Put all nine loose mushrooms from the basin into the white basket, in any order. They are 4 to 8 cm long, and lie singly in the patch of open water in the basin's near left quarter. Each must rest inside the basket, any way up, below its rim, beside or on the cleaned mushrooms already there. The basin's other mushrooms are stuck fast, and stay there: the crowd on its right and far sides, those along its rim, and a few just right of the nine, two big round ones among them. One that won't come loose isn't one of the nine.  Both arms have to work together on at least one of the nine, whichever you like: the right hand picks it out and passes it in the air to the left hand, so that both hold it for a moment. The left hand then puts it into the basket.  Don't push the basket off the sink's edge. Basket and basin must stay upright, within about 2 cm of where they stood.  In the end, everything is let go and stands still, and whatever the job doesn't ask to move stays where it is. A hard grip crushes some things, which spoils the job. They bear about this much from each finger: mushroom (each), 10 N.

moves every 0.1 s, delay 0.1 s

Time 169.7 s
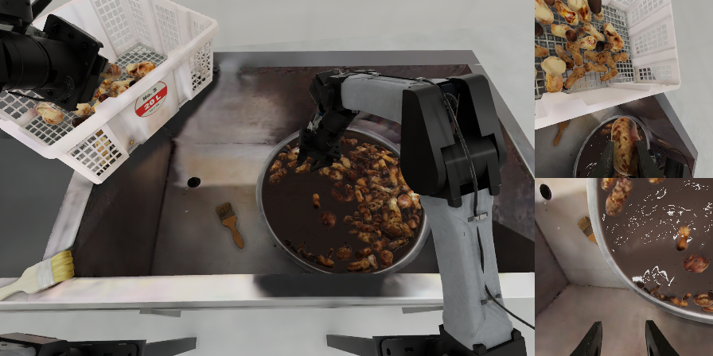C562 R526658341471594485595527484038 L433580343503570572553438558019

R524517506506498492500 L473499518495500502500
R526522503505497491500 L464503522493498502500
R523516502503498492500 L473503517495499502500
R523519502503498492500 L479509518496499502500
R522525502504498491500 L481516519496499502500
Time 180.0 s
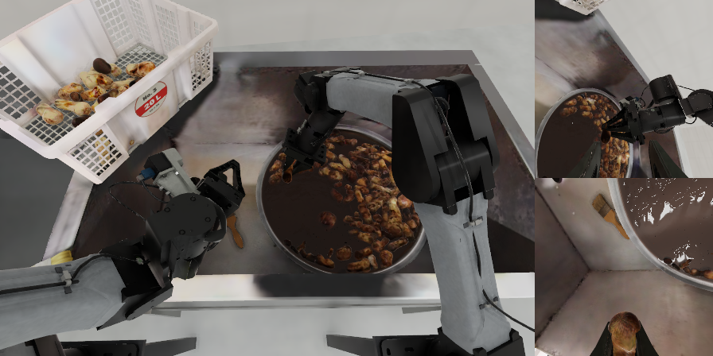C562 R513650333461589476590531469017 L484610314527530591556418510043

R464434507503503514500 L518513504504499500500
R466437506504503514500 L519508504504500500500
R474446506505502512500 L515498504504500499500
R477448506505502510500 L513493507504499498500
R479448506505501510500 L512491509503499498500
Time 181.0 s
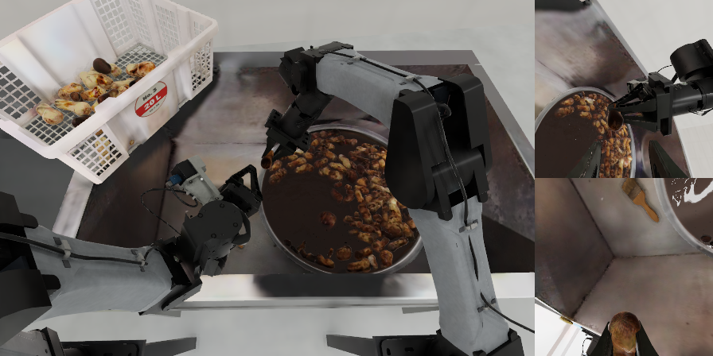C562 R501636334450583474584539461017 L491619317527528592557418508043

R484459503505500508500 L509492510502500498500
R484458503505500508500 L508492509502500498500
R486461503505500508500 L508492507502500498500
R488464503506499507500 L508490505502500498500
R490465504506499507500 L507490505503500497500
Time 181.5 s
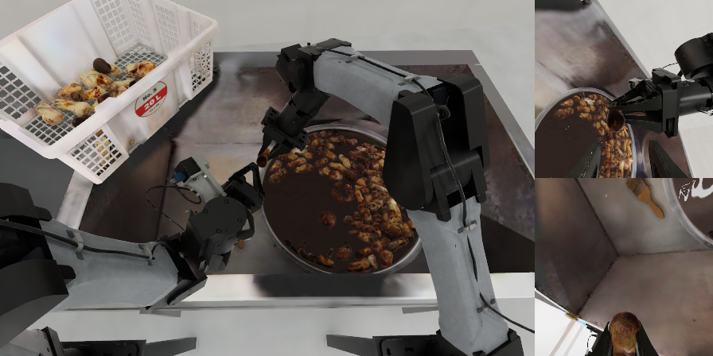C562 R498634333448582474583539460017 L491620319527528592557419508043

R490465504506499507500 L507490505502500498500
R490465504506499507500 L506491504
R490465504506499507500 L505492503
R492467504506499506500 L502495501
R494473503505499505500 L501496501
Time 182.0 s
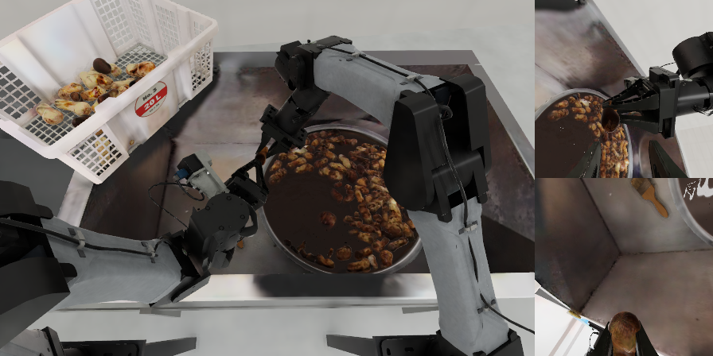C562 R497631334446581475582542461017 L493618320527526593556418507043

R497483502503500503500 L501497500
R499496500 L501497500
R501504499 L500497500
R501505499 L500497500
R501505499 L500497500
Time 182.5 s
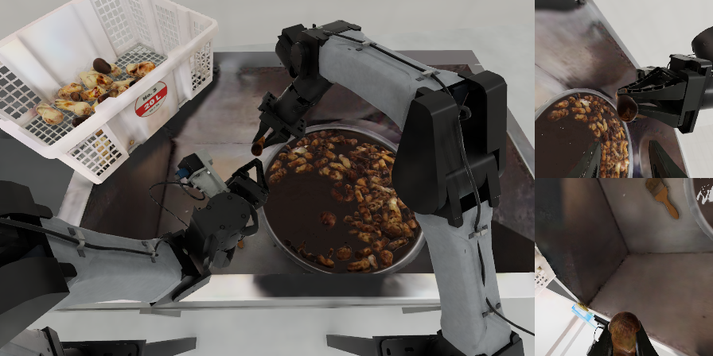C562 R496624335443579478580547463017 L493618320527526593556418507043

R501505499 L500497500
R501505499 L500497500
R501505499 L500497500
R501505499 L500498500
R501505499
R501505499
R501505499
R501504499
R501504499
R501504499
R501504499
R501504499
R501504499 L500501508
R501504499 L500503517
R501504499 L500504516
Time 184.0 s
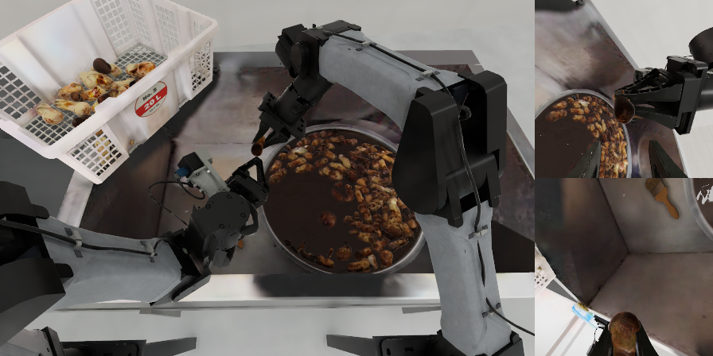C562 R496624335443579478580547463017 L493617321527525593555417506043

R501504499 L502511515
R501504499 L505516513498502502500
R501503499 L505516513498502501500
R501503500 L505515512498503501500
R501502500 L505514510498503501500
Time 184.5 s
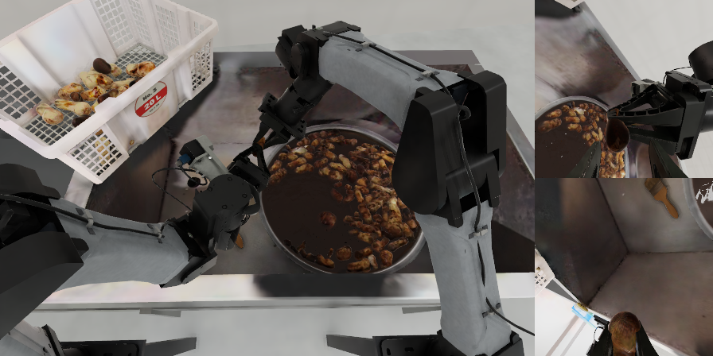C562 R496624335443579478580547463017 L493616327525524594555417506043

L505514510498502501500
L504514508
L504514508
L503515508498502502500
L503514507498502502500
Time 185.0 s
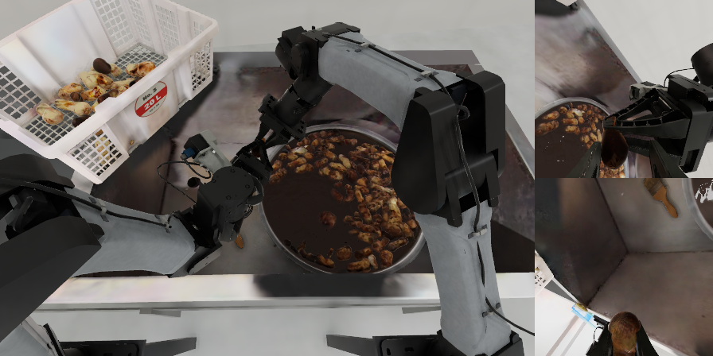C562 R496625334444579478580546462017 L495617331525524594554416506043

L502513504498502501495
L502512502498502501495
L502512502498502501495
L502512501498502501495
L502512501498502501495
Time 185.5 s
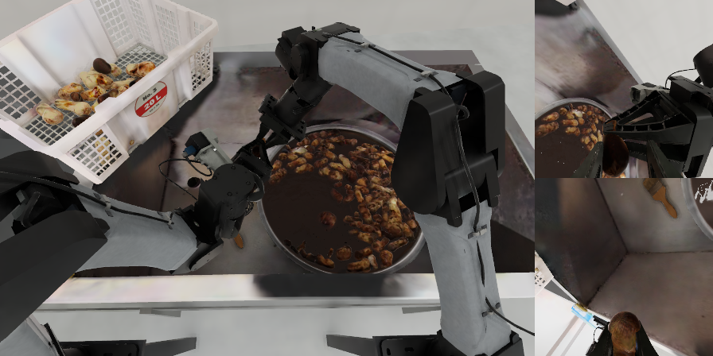C562 R496625335444580478580546462017 L495618332525524594555417506037

L502509501499502501495
L502505501499501500495
L501502500500501500495
L500501500500500500495
L500501500500500500495
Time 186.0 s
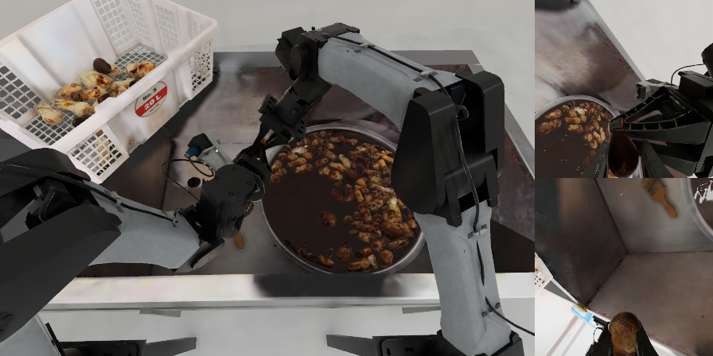C562 R496625334444580478580546462017 L495620332527525593556417507028

L500500500500500500495
L500500500500500500495
L500500500500500500495
L500499500500500500495
L500498500500500500495
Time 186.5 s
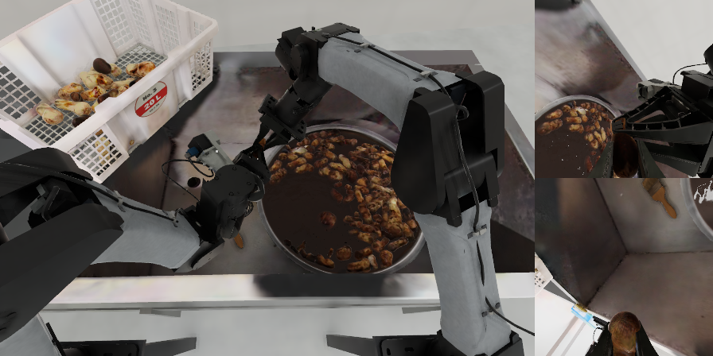C562 R496625335444580478580546462017 L495621332527526593556417507020

L501498499500500500495
L501498499500500500495
L500498500501500500495
L500498500501500500509
hold
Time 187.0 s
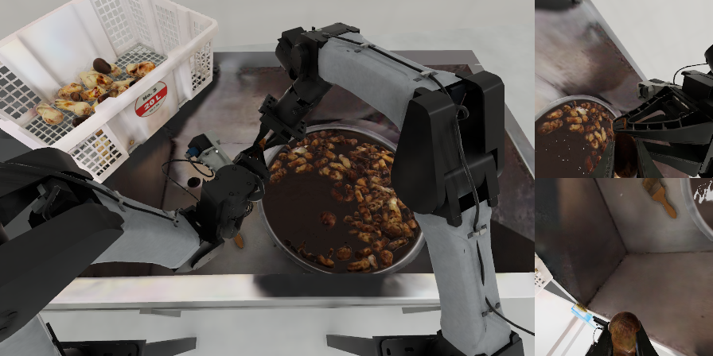C562 R496625335444580478580546462017 L495621332527526593556417507019

hold
hold
hold
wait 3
R499500500500500500540
R499500500500500500540
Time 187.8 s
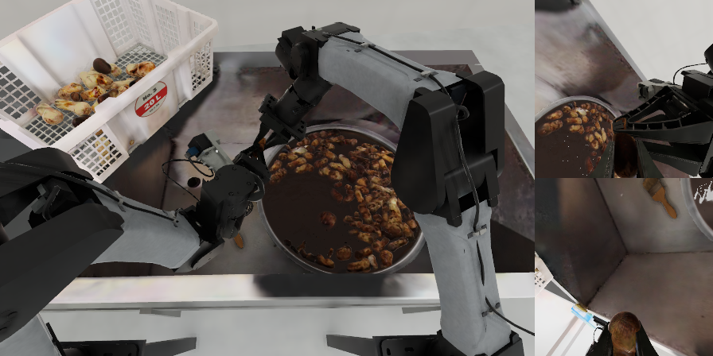C562 R496625335444580478580546462027 L495621332527525593556417506019

R500500500500500500523
L500502499
L500502499
L499502499
L499502500
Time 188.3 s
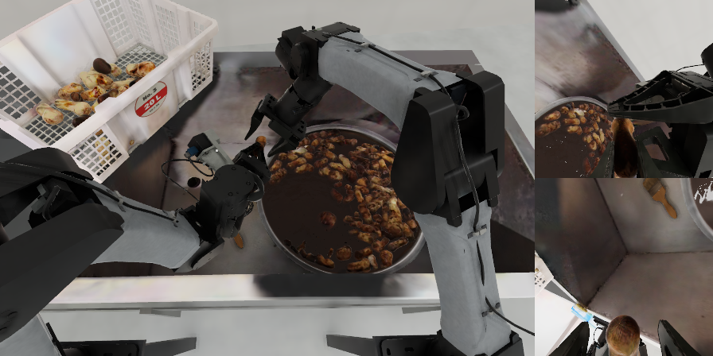C562 R496625335444580478580546462059 L495620332527525593556417506019

hold
R503499507 L496499487
R507499514 L493495475
R510500517 L481486474498499500500
R513503515 L472474480498498499500
R515504513 L469471488499496498500
R518503511 L469472498498496498500
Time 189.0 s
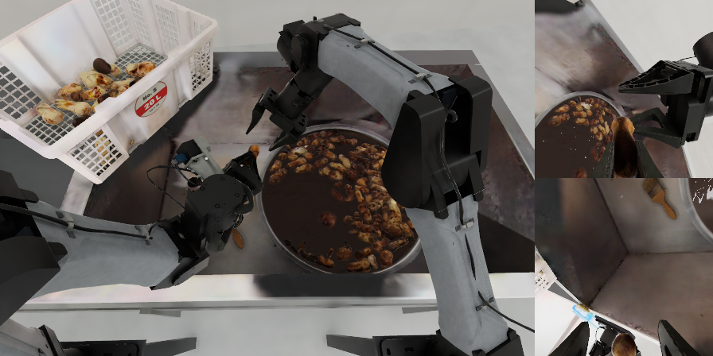C562 R497624338444580477580545462059 L491616325528528592558419507019

R521504509 L465477507495496499500
R524504508 L463476512494496499500
R519504506 L476479508496498497500
R520505503 L481476511497499496500
R521506499 L480473515496499497500
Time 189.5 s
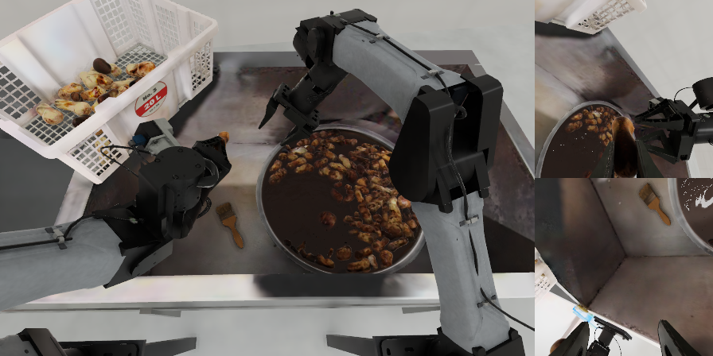C562 R503624341443580478580546462059 L477608327521536591559421517019

R525507497 L475465520496498496500
R522504497 L483466517499499495500
R522498497 L484467517499499496500
R522495496502498501500 L480472518496499498500
R525493496503498501500 L474467521496498498500
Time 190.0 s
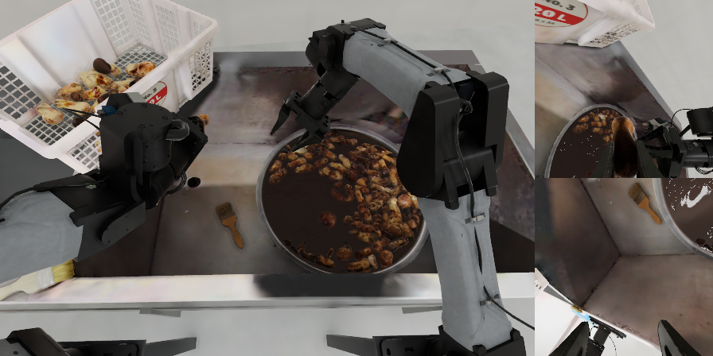C562 R510629340444579475581544460059 L467601333518545588559424527019

R520487499505499501500 L482468518
R518485499506499501500 L483468517499499498500
R517485498506499501500 L479472518496499500500
R519487497505498501500 L472468523496498500500
R517488499504499501500 L480473519
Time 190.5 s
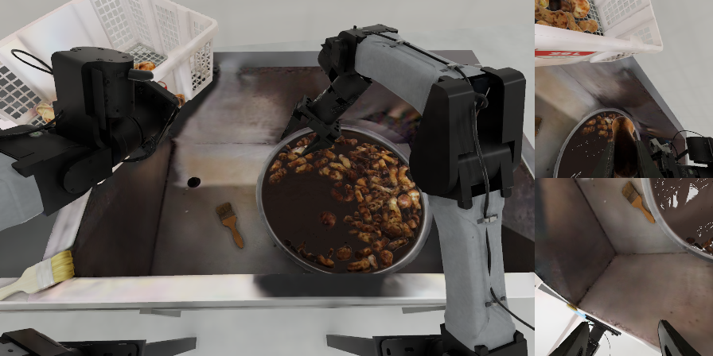C562 R516630339444579474581544460059 L457592340514553584557427537019

R513488500504499501500 L481481519497499500500
R508487499504499501500 L477489520492499501500
R506487498504499500500 L470485526492498501500
R506487498504499500500 L478485521496499501500
R506486499504499500500 L479486521497499501500
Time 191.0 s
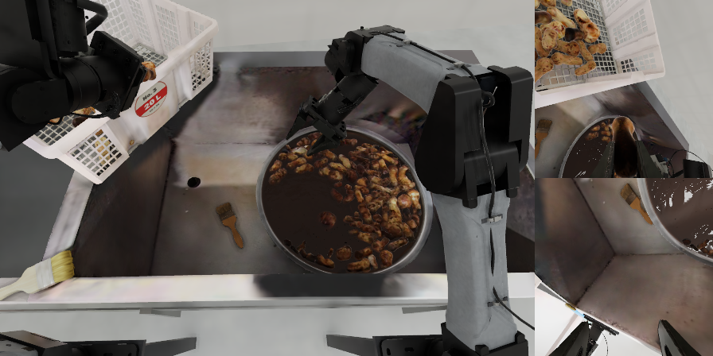C562 R518631339444579474580544461059 L445584347509559580556430545019

R505488500504499500500 L475490521494499501500
R504493501 L467490526493497502500
R504499500 L475492521496498501500
R502503499 L476493522496499501500
R502504499 L473496522494499501500
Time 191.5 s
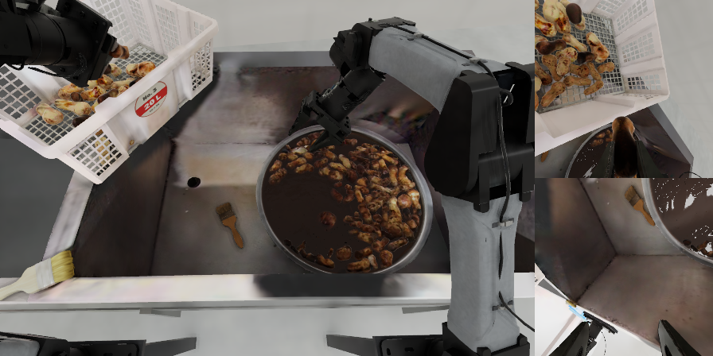C562 R519626339443579477580547463059 L434579355505566575555435553019

R501503500 L465496528493497502500
L474499521495498502500
L475503522496498502500
L473508524495498501500
L466512529494497502500
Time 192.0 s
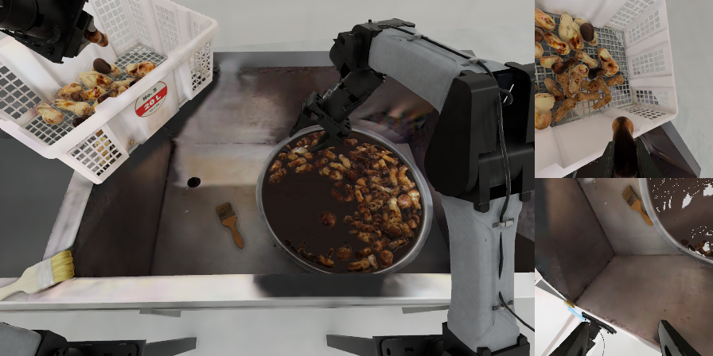C562 R520627338444580476581546463059 L424578363501572569554441561019

L474513521495498501500
L479518521495498502500
L481522523494498501500
L476528528494497502500
L479527520494498501500
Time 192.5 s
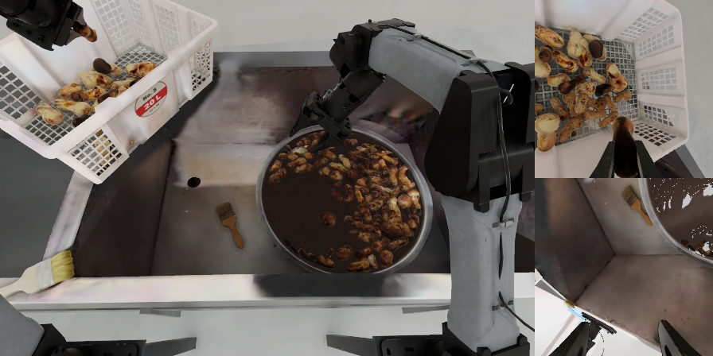C562 R520627338444580476581546463059 L414583372497577564552447567019

L482530518494498502500
L484530520495498502500
L483534524496497502500
L485532517495497501500
L484535515496497501500
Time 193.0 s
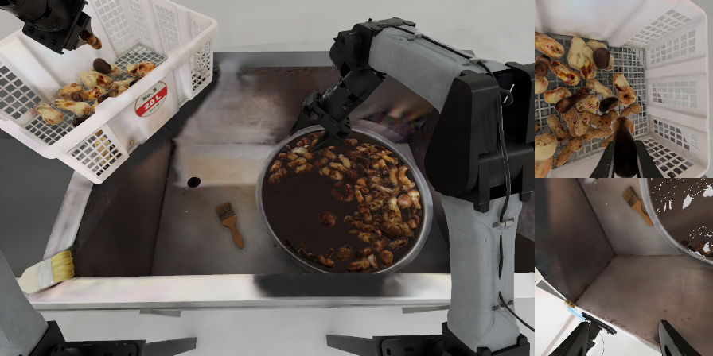C562 R520627339444580477581546463059 L409596381496581558551452571019

L485535517498498502500
L484539522
L486533517
L487536516
L488534517
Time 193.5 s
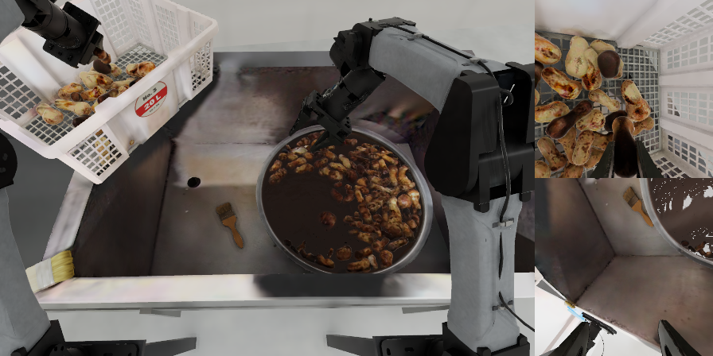C562 R520627339444580477581546463059 L407608386495583556551454573019

L488534519
L489535515
L490526510
L491520509
L491516510
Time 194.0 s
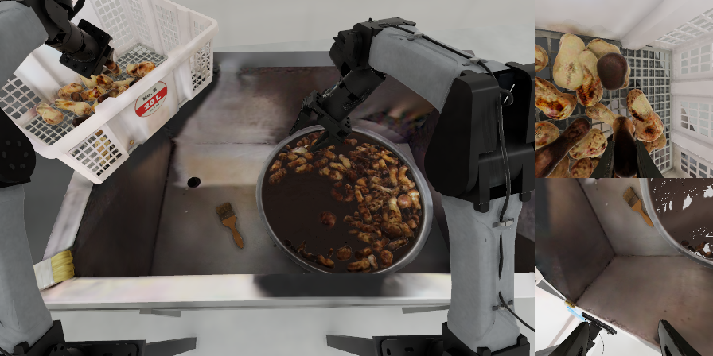C562 R520627339444580477581546463059 L405619391495583555551455573019

L491517510
L491520508
L491520507
L491517507
L491515507
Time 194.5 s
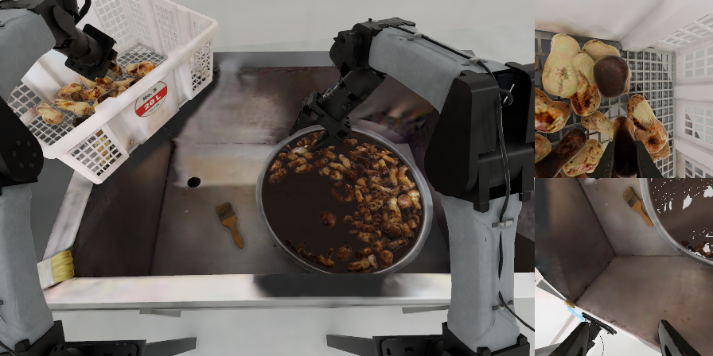C562 R520627339444580477581546463059 L405623393495583556551454573019

L491515507
L492514506
L492513504
L492511503
L492509503
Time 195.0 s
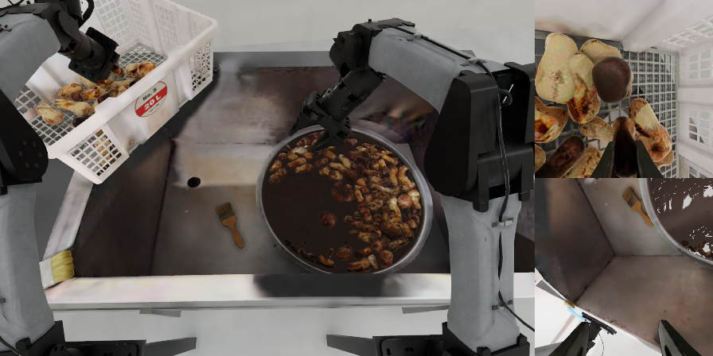C562 R520627339444580477581546463059 L405625394495583556551454573019

L492509503
L492509502
L493508502
L495505501
L497501501
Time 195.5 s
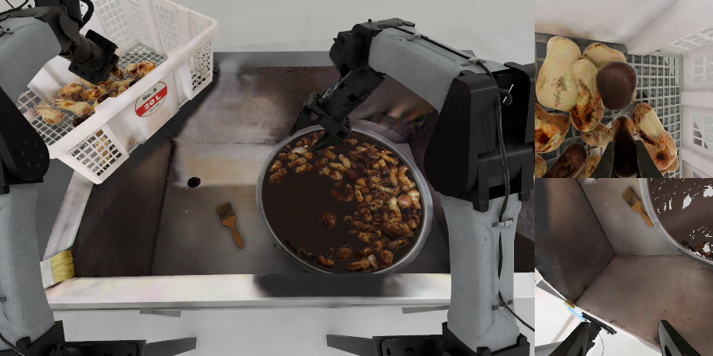C562 R520627339444580477581546463059 L403627395494583556551454573019

L499499501
L499498501
hold
hold
hold
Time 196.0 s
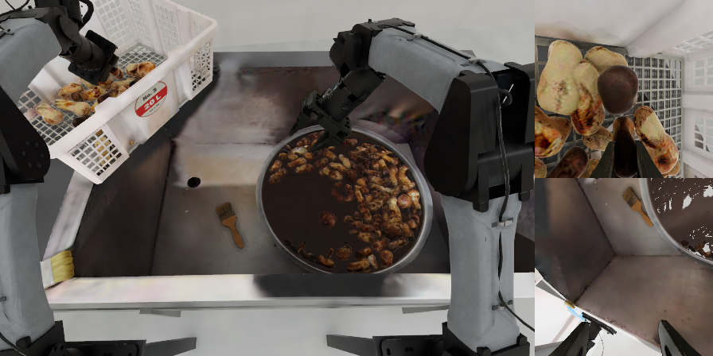C562 R520627339444580477581546463059 L403627395493582556551454573019

hold
L501500500500500500517
L501500500500500500517
L501500500500500500509
hold
hold
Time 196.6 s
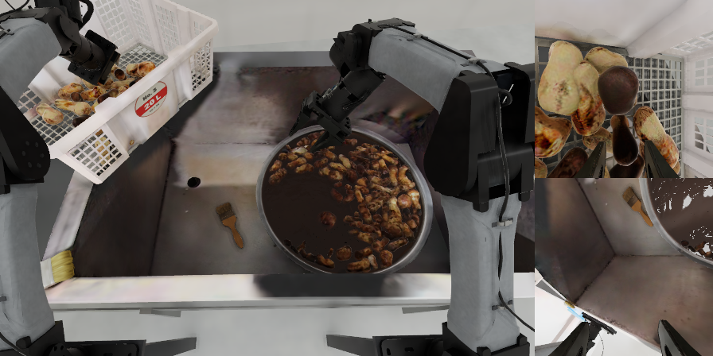C562 R520627339444580477581546463059 L402627395493582556551454573035

hold
L501493500502500500500
L501486501
L502479491
L503471482
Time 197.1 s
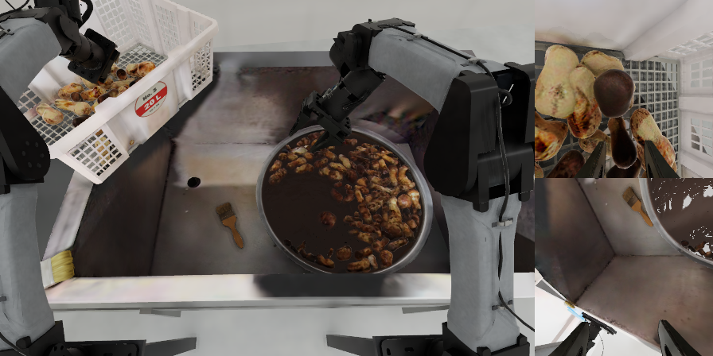C562 R520627339444580477581546463059 L402627396493582557551453573035

L505456470
L506438464
L506425462504500500500
L506425460504500500500
L506434457
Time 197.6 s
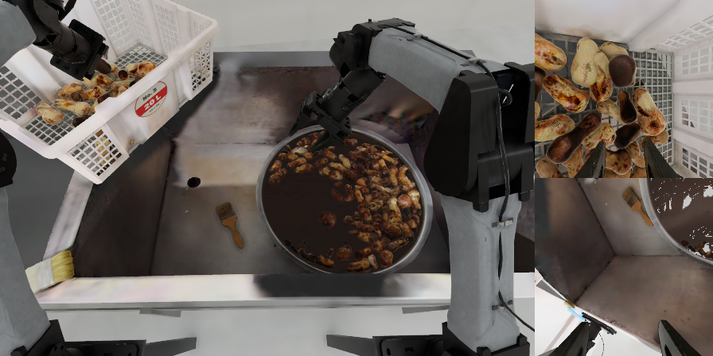C562 R520627339444580477581546463059 L404609384493582557551454573035

L507443456
L506452459499500499500
L505456463
L504470474
L503482484
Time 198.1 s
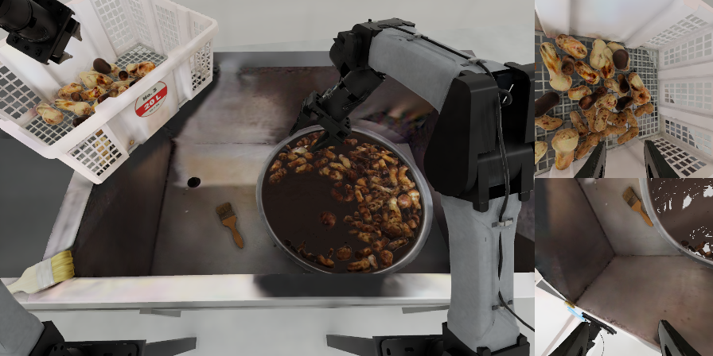C562 R520627339444580477581546463059 L405592372493582557551454573035

L502493488
L502497489
L502496489
L502496489
L502494491
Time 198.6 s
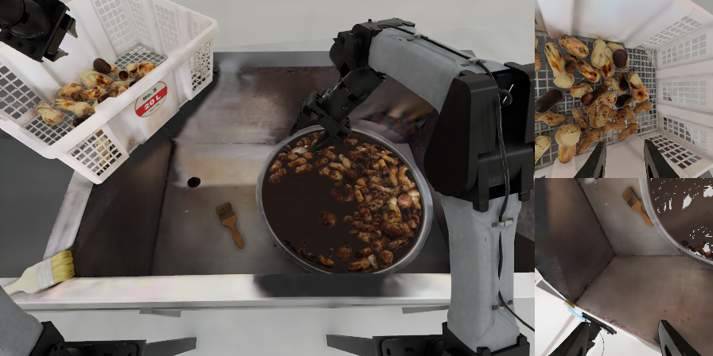C562 R520627339444580477581546463059 L405591371493582557551454573035

L501492494
L501494497
L501499499
L501503500
L501503500
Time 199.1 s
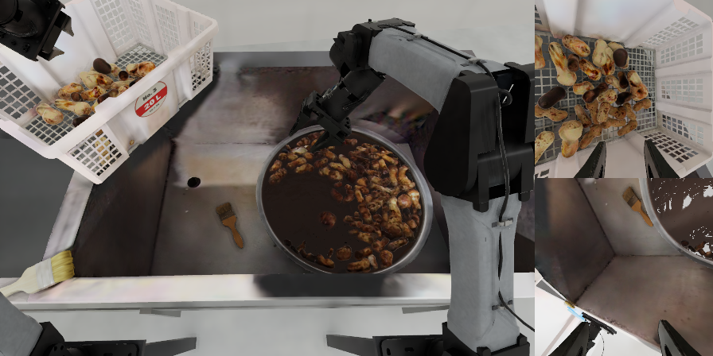C562 R520627339444580477581546463059 L406588369493581557551453572035

L501503500
L500502500
L500502500
hold
hold
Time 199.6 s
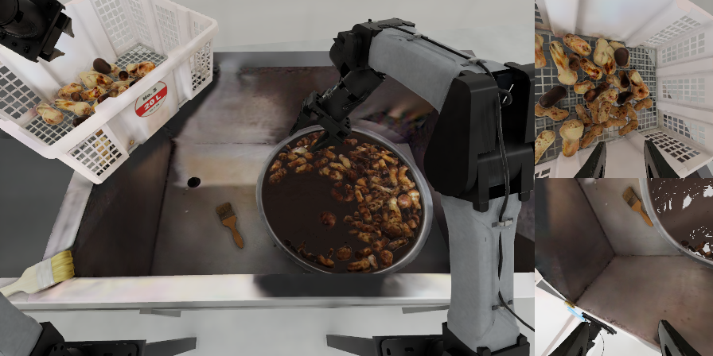C562 R520627339444580477581546463059 L406589369493582557551454573035

hold
hold
hold
hold
hold
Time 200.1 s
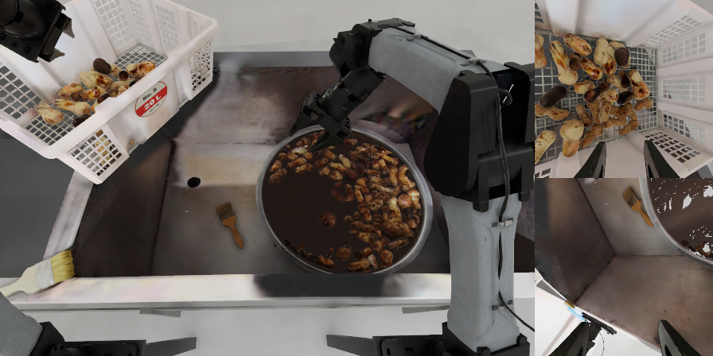C562 R520627339444580477581546463059 L406589368493582557551454573035

done
